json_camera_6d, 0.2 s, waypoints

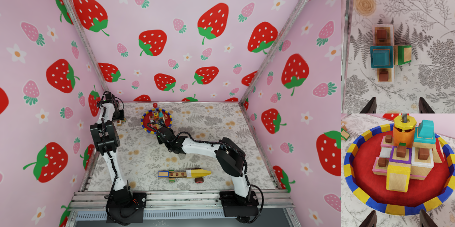R -57 117 902, -34 -26 90, 91 -34 24, 49. L -374 42 1013, -7 38 92, 98 -13 12, 49. Camera 904, 2 -63 -78
{"right": {"position": [-0.057, 0.117, 0.902], "rotation": [-0.245, -0.902, -0.355, 0.909, -0.341, 0.239], "gripper": 0.049}, "left": {"position": [-0.374, 0.042, 1.013], "rotation": [-0.164, -0.916, 0.367, 0.984, -0.127, 0.123], "gripper": 0.049}}

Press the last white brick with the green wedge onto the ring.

{"right": {"position": [-0.057, 0.117, 0.902], "rotation": [-0.244, -0.902, -0.356, 0.910, -0.340, 0.238], "gripper": 0.050}, "left": {"position": [-0.384, 0.049, 1.022], "rotation": [-0.167, -0.902, 0.397, 0.984, -0.126, 0.127], "gripper": 0.050}}
